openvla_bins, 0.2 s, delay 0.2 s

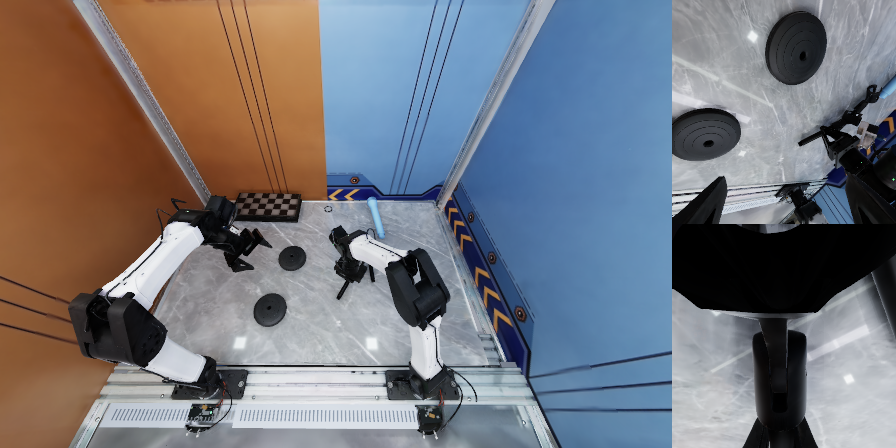R 51 207 834, 0 63 78, 86 40 -33, 16. L -247 104 714, 49 45 75, 65 -76 4, 86. Camera 796, 0 -64 -77

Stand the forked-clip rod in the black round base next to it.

116 119 122 148 112 120 0 128 128 128 128 128 128 234
